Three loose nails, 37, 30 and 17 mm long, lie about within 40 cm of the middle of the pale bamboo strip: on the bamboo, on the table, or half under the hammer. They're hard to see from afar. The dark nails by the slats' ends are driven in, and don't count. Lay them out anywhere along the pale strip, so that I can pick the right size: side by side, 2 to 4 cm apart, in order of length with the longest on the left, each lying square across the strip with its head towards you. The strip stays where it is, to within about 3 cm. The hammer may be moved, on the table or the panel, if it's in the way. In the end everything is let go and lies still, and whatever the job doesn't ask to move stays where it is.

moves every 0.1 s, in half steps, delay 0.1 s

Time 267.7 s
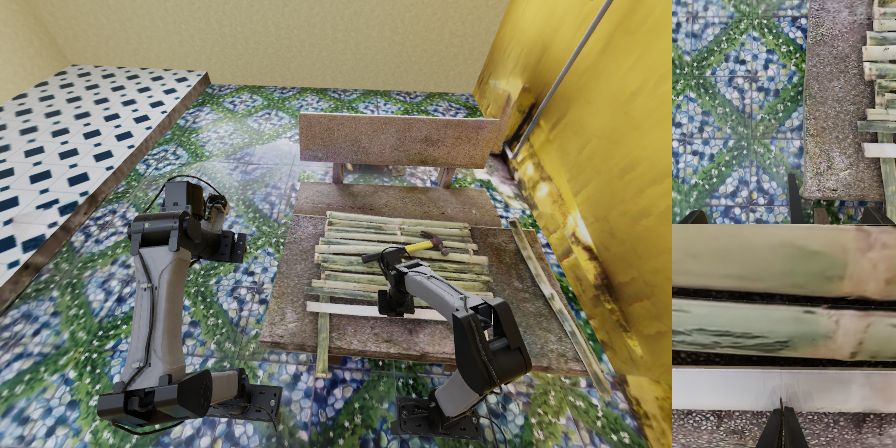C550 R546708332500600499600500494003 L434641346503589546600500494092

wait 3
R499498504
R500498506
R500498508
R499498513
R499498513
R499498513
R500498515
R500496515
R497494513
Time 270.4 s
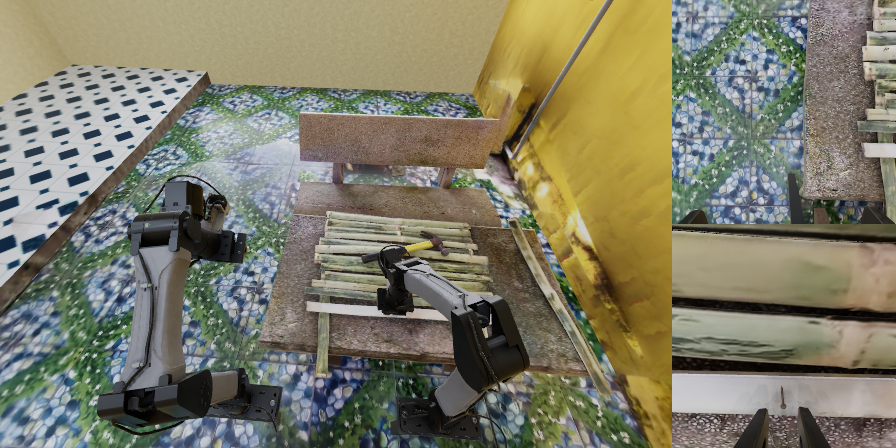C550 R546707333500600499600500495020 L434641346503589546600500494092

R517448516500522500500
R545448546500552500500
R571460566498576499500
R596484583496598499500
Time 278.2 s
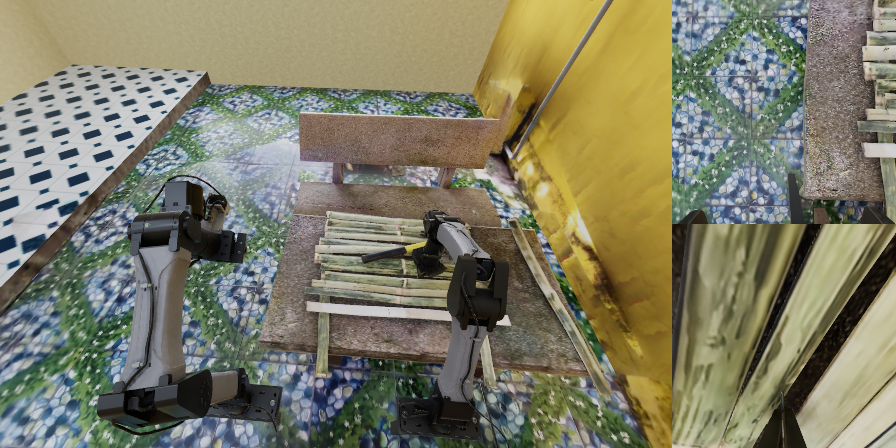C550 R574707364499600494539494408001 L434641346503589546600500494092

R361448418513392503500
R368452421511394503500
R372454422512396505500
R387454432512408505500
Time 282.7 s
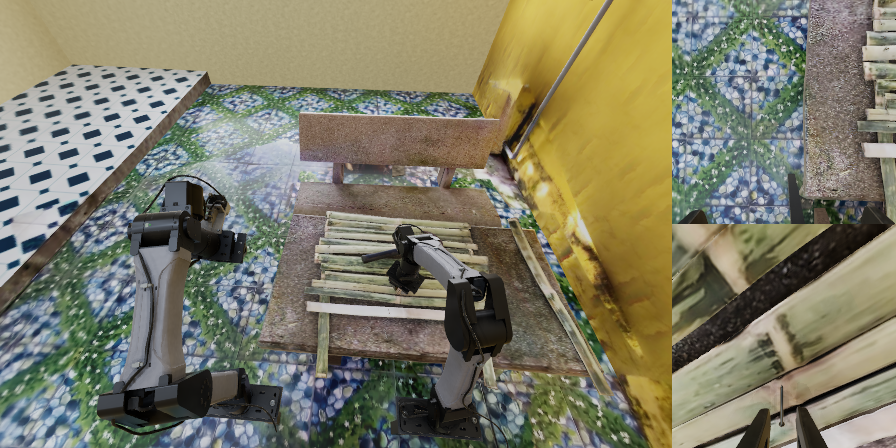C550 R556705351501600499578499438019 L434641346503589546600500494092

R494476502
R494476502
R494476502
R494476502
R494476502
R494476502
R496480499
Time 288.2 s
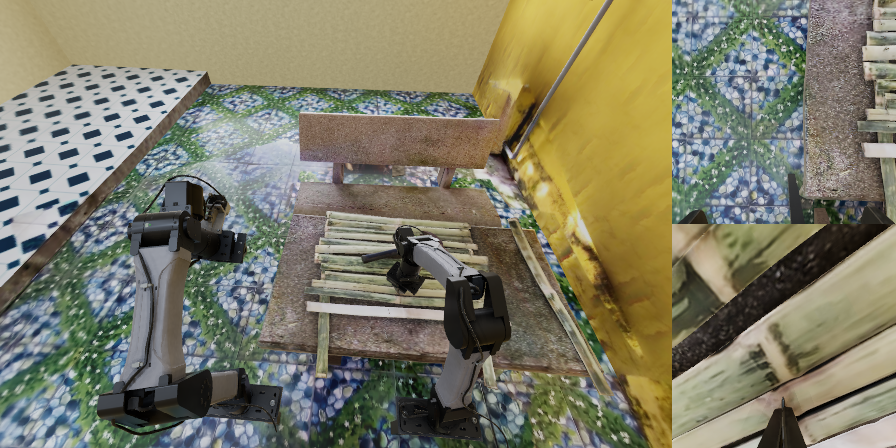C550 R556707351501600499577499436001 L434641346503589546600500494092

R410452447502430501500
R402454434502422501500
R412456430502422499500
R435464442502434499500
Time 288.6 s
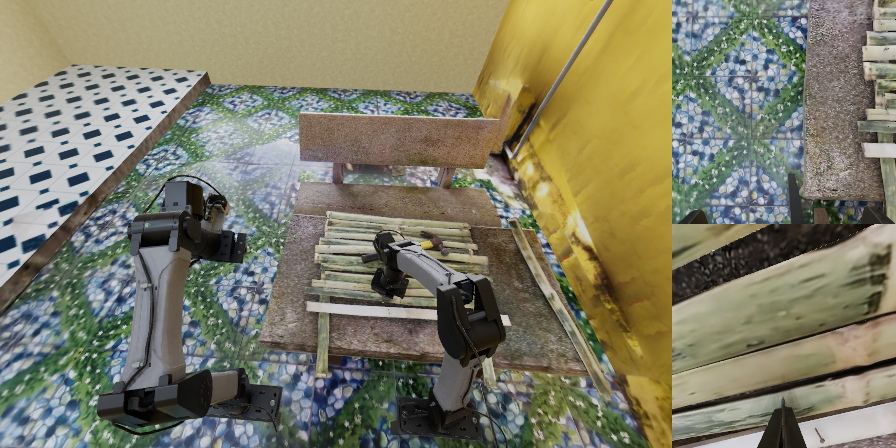C550 R540706344500600498594500467001 L434641346503589546600500494092

R453472452502444499500
R470480464504460499500
R479482474506470498500
R486482487508480500500
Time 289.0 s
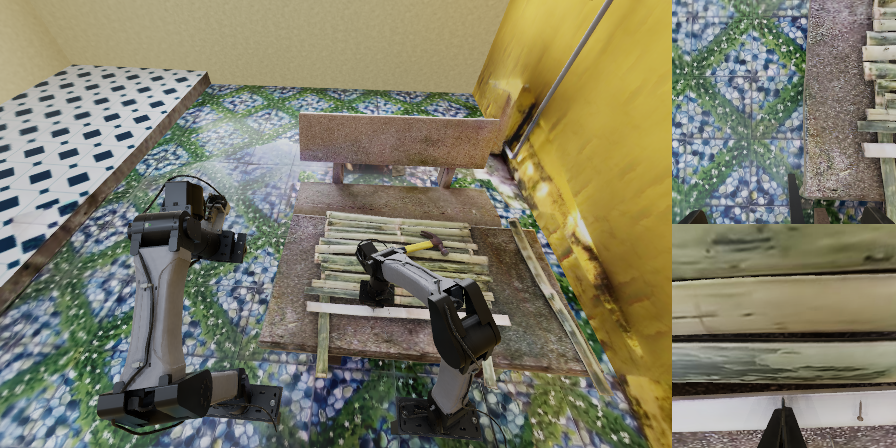C550 R533708338501600496599499487001 L434641346503589546600500494092

R489482497509488502500
R494480502509492502500
R497480503509494502500
R496478501509494502500
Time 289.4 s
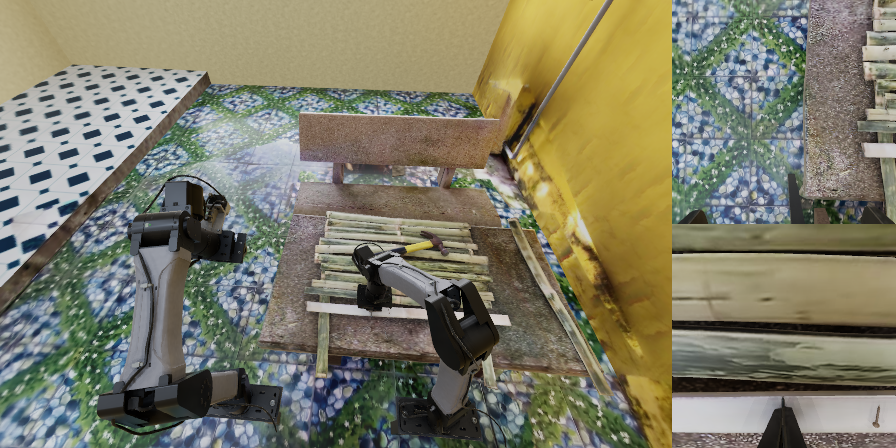C550 R532709336501600496600499491001 L434641346503589546600500494092

R498478501509494502500
R498478501506494500500
R498478501506494500500
R498478501506492500500
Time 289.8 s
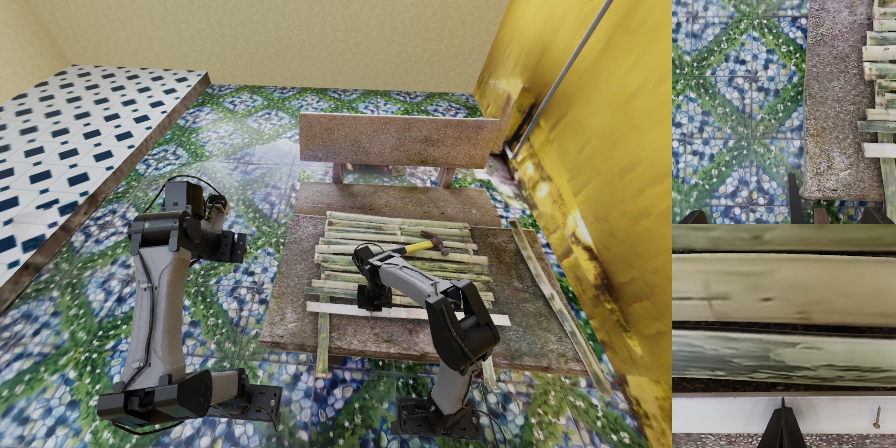C550 R532710336501600496600499492001 L434641346503589546600500494092

R498478501506492500500
R498478501506494500500
R498478501506496500500
R501482502
R502490501
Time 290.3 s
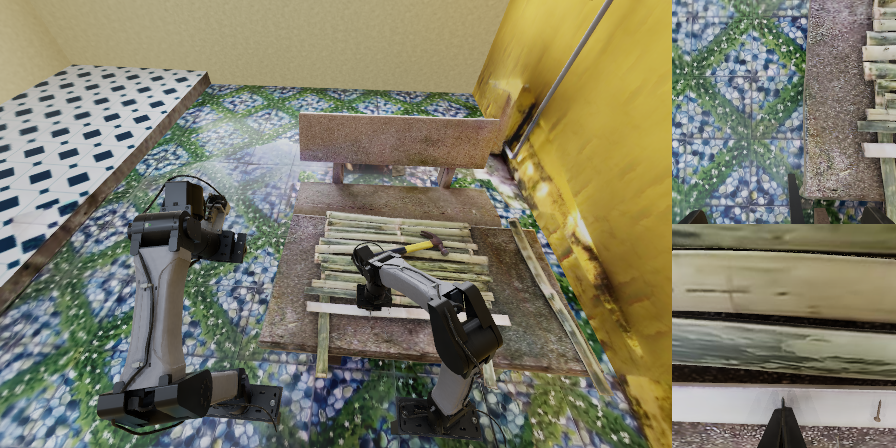C550 R531708336499600499600501494001 L434641346503589546600500494092

R504498499
R506500498
R506500498
R504500499
R504500499
R504500499
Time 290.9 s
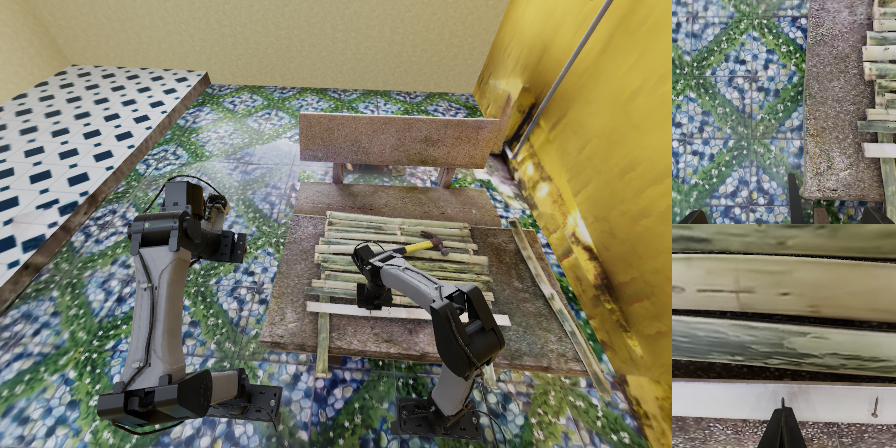C550 R531707337499600500600501495001 L434641346503589546600500494092

hold
hold
hold
hold
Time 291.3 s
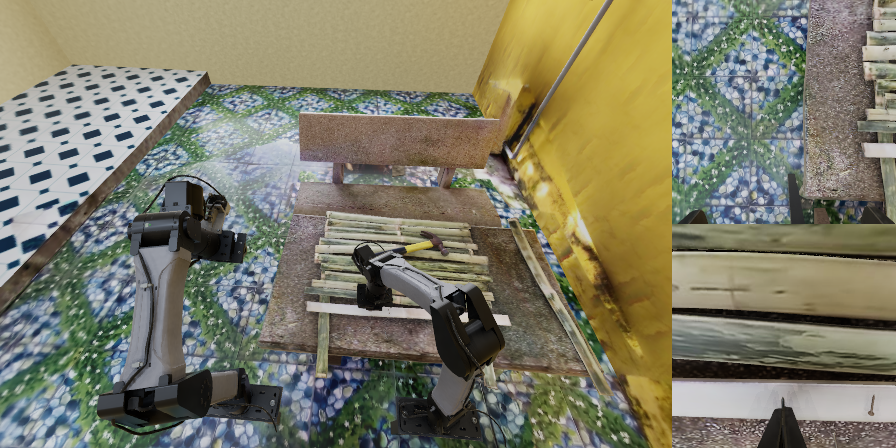C550 R531707336500600499600500495001 L434641346503589546600500494092

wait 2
R501502502
R500502500
R502506499
R504508499
R504512499
R506514498
R506514498
R504514501
R503512503
R503510503
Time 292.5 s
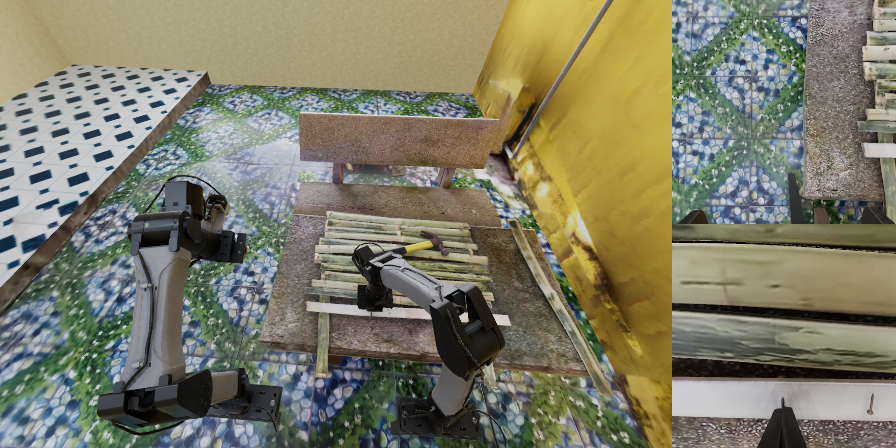C550 R532707336501600499600499495001 L434641346503589546600500494092

R503510503
R503510503
R501508502
R499506504
R499504504
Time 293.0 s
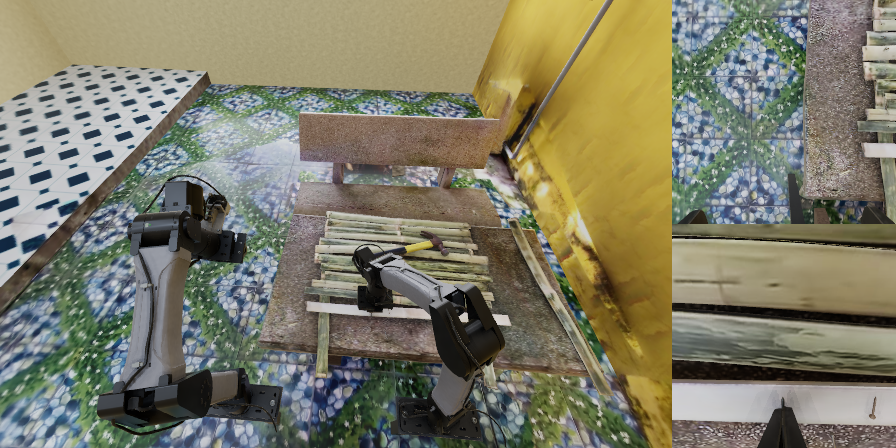C550 R532708335501600499600499495001 L434641346503589546600500494092

hold
hold
hold
hold
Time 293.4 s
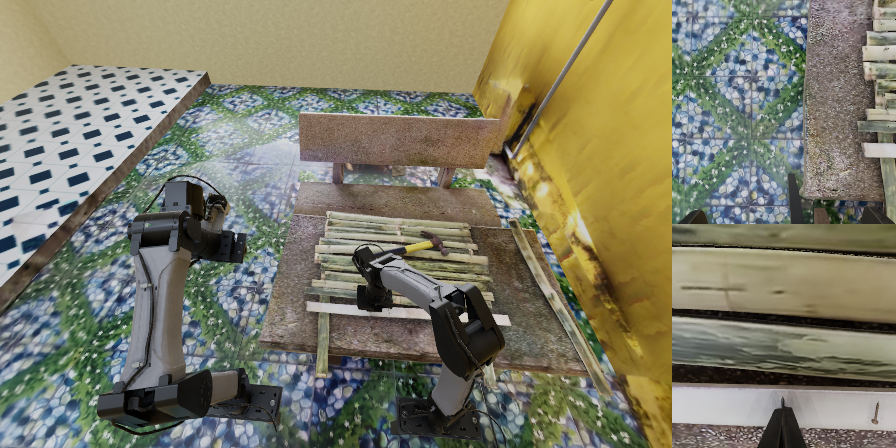C550 R531708336500600500600500495001 L434641346503589546600500494092

hold
R501502498498500501520 L512506497498508501500
R501502498498500501520 L525512493498518501500
R501496498498500501514 L568532482492548502500
R501490498 L610550471488576503500
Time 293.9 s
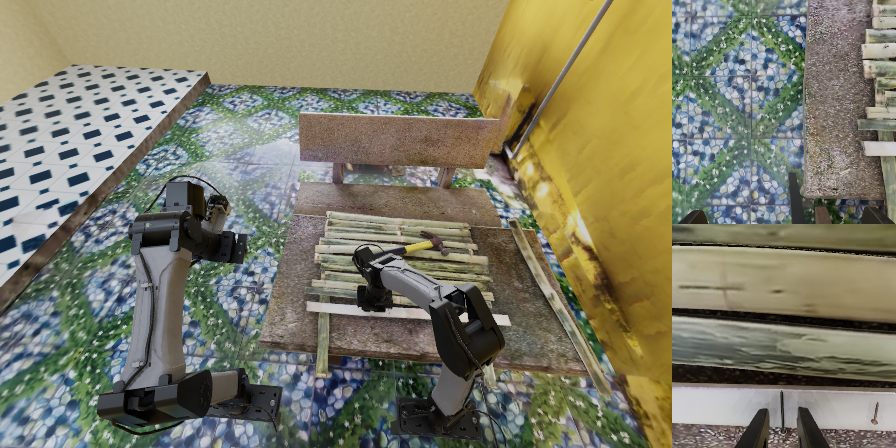C550 R532709336500600500600500495020 L436642346504589545600500491092

R508464500500504500500 L643558463486600504500
R515438502502506499500 L652560458488610503500
R551414514506514500500 L654560458491612504492
R582392528511522501500 L655564460491614506492
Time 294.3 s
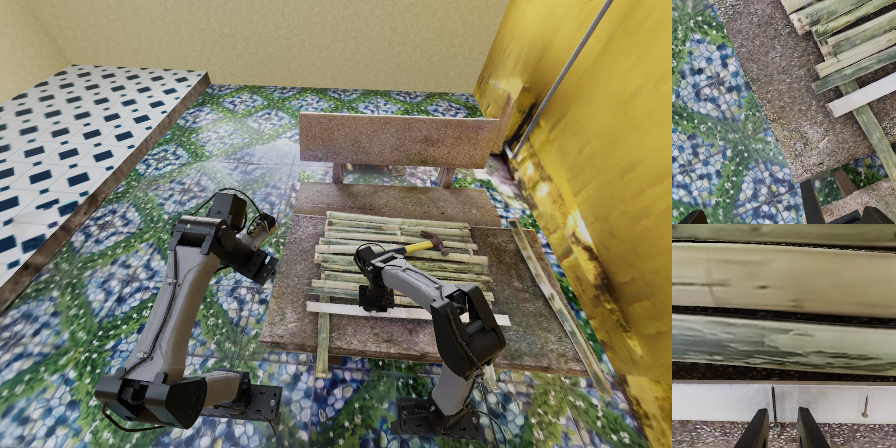C550 R534707336501600499600499493020 L457652340519594529583500445090

R616390534514528498505 L653568462492614510488
R633398534514526496505 L652574465491614513492
R638408528511524495515 L651576463493614512489
R638410528511522495513 L650574463495614514492
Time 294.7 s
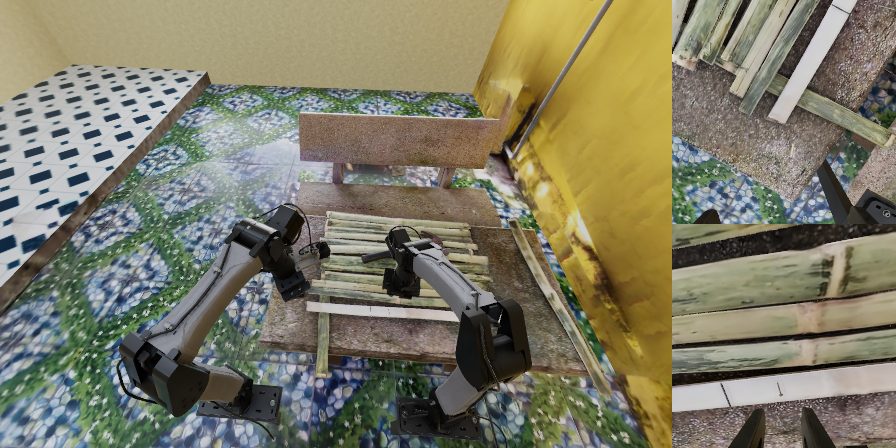C550 R552693343500600506597501476028 L481663333524597510537500407075

R636408531513522493522 L650570463499614513489
R634406531513520493516 L650564465503614512493
R614414526511516493522 L649560468507614511489
R598428520507514494515 L644562467509616512492
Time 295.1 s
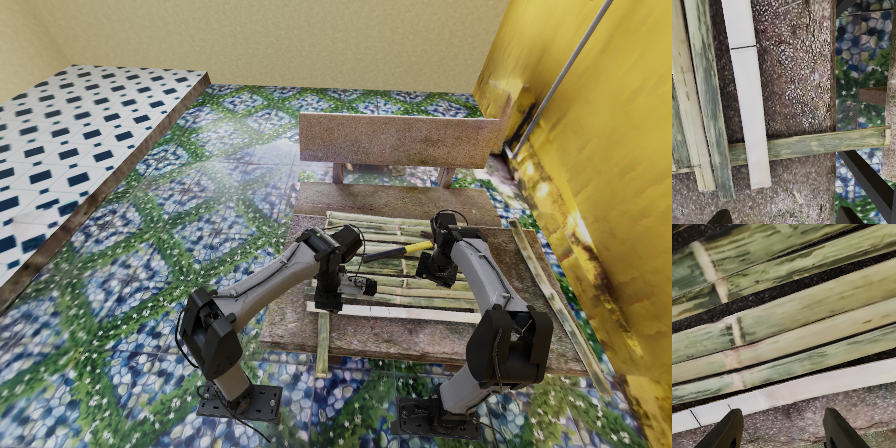C550 R579679351505599515591502458059 L509677326516598493471497404059

R560458509501506496533 L640566468514616513489
R534480504496502499526 L634568467514618515493
R510492497494498500513 L614584470517616516489
R502492499 L592600474517614516492
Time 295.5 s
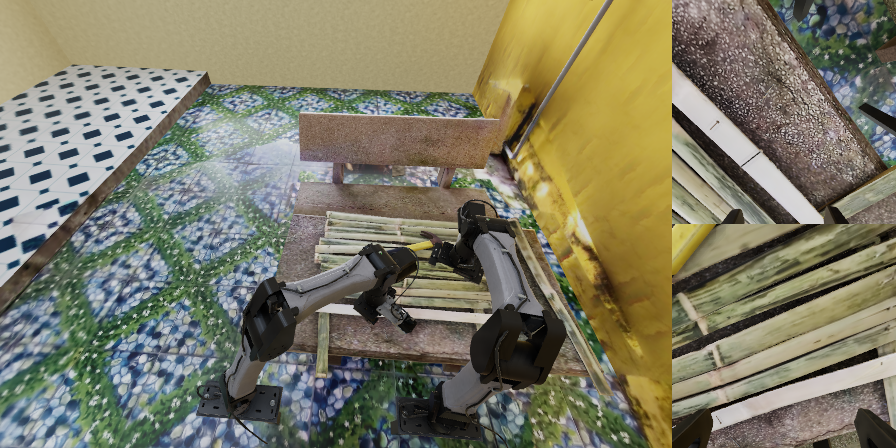C550 R587675352507599516589501454092 L533687322510599493428502431047

R501490502 L543604481515598519489
R501490504 L519596493514582513493
R502490506 L503572503512556507490
R502490506 L495562503508536508493
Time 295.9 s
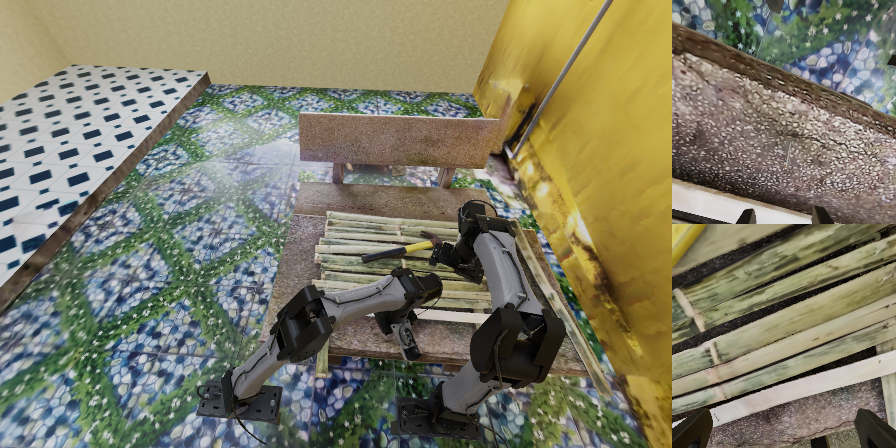C550 R587675352507599514589500455092 L543701319502600496404501471033

R501492504 L494550500504522507492
L493542496502514508500
L487536491501508510500
L485532491499506513500
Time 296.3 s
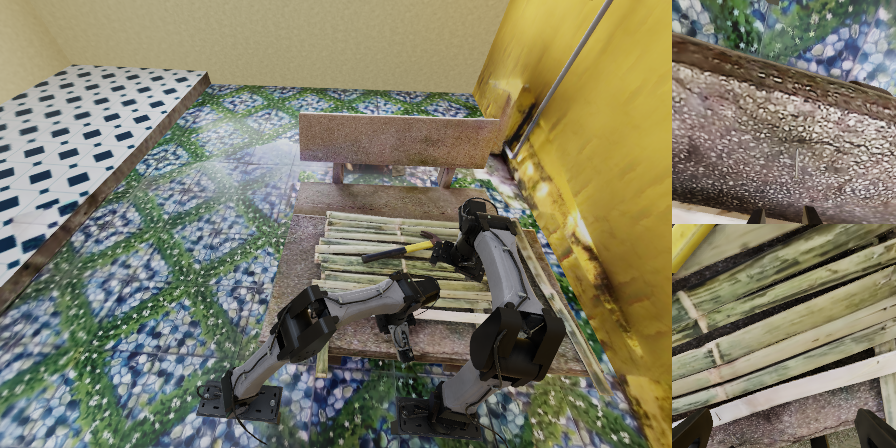C550 R587673352507599515589500455092 L544705320504600499402504480024

L485528489499506513500
L484528488499506513500
L484526488499504513500
L482526488497504513500
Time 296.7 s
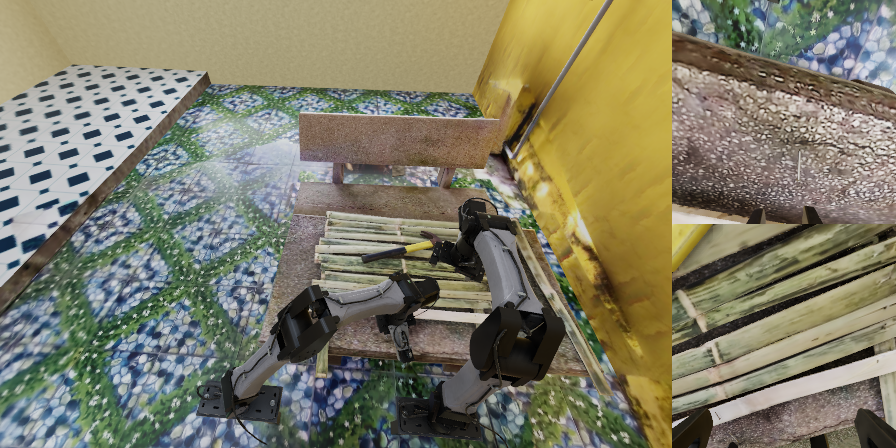C550 R587674352507599514589500455092 L544706320504600500402504481024

L482524488497504511500
L483516492498502509500
L486506495498502507500
L493498498
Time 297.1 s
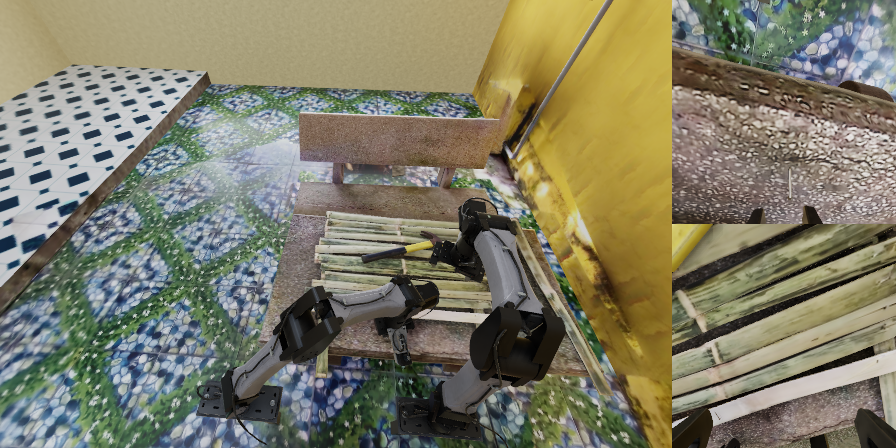C550 R587673352507599514589500455092 L543709319501600499402500482024

L495498497
L495496497
L499494498
L502494499
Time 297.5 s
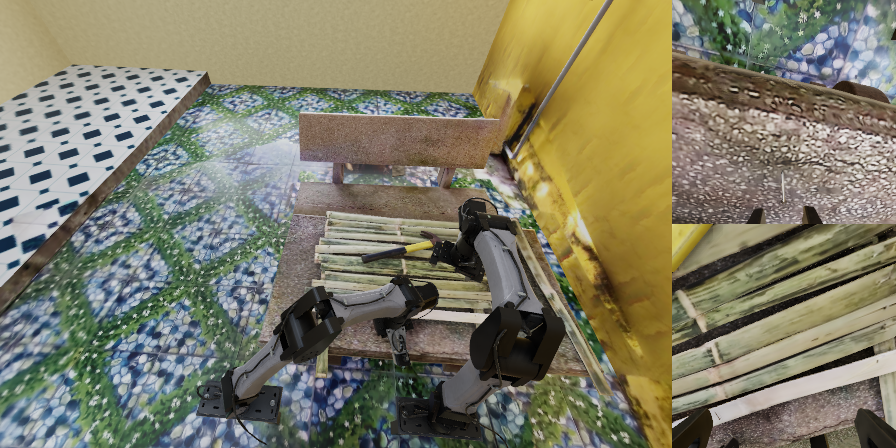C550 R587673352507599514589500455092 L542710319499600499401498483024

L502494501
L504494501
L504496501
hold
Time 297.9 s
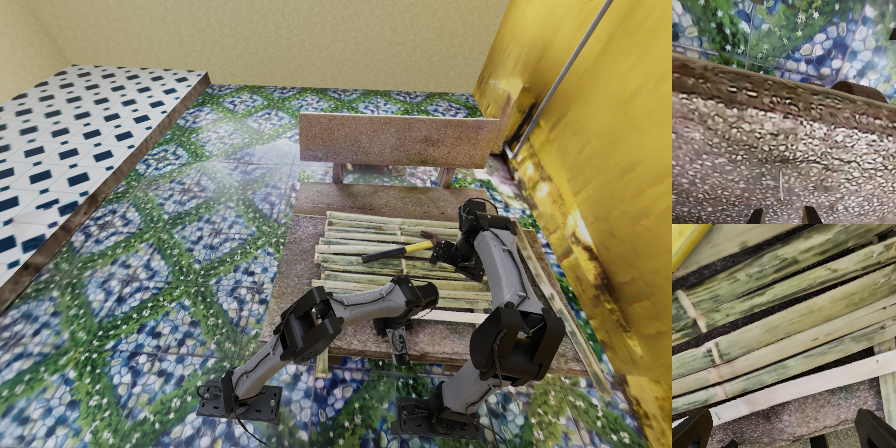C550 R587673352507599514589500455092 L542709319498600499401498483024

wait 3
L499504498
L499508498
L499514496500498500500
L499520496502496499500
L499526496
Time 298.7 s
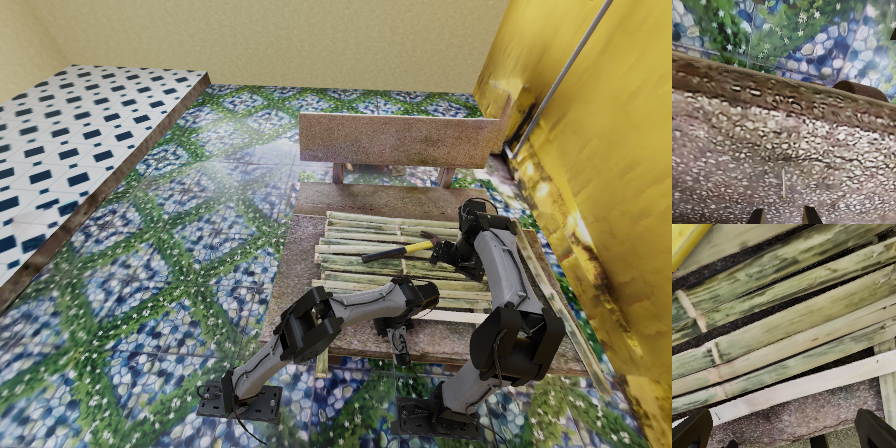C550 R587673352507599514589500455092 L542709319498600499401498483024

L499530498
L504524501501494498500
L507520502501494498500
L505516503501494498500
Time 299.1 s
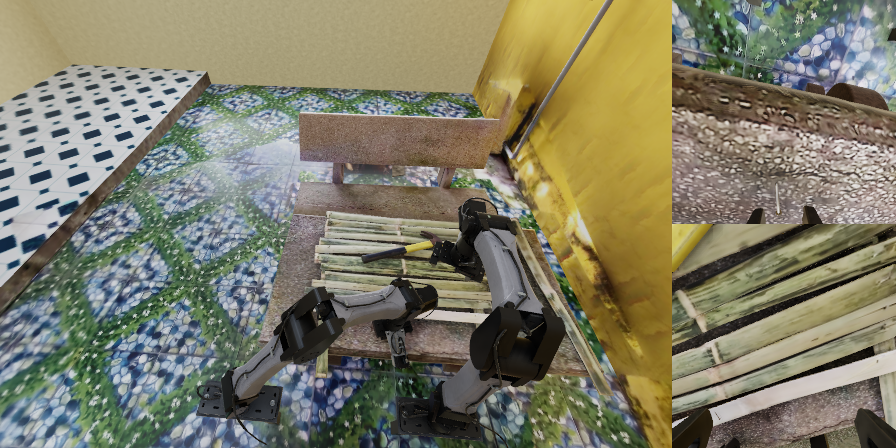C550 R587673352507599514589500455092 L541712318497600498401497483024

L505514503501494498500
L505512503501494496500
L505510503501494496500
L505510503
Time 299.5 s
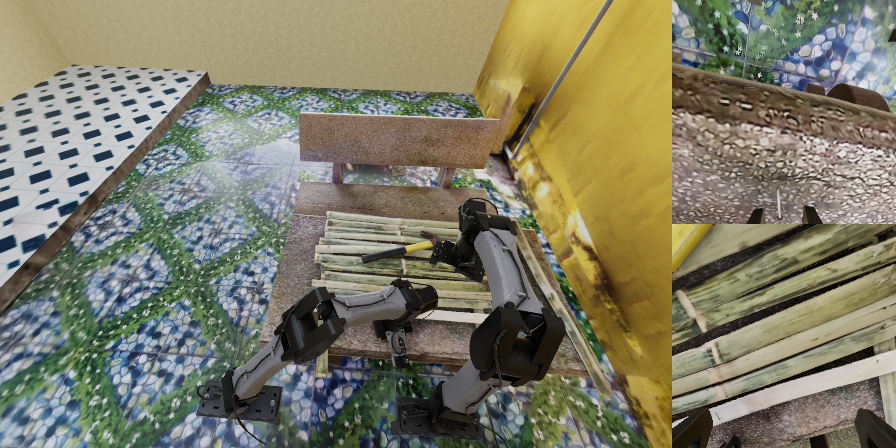C550 R587673352507599514589500455092 L541712318498600498402497482024

L503504503
L503502503
hold
hold
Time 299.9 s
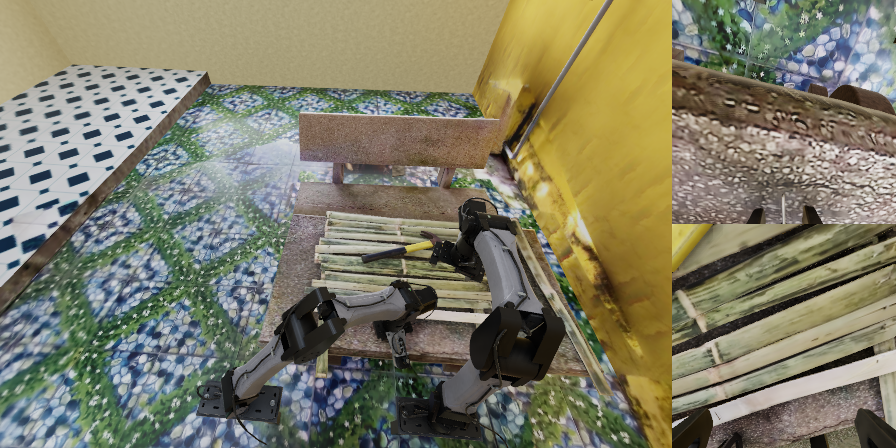C550 R587673352507599514589500455092 L542713318499600499402499481024

hold
hold
L498500501501500502476
L498500501501500502476
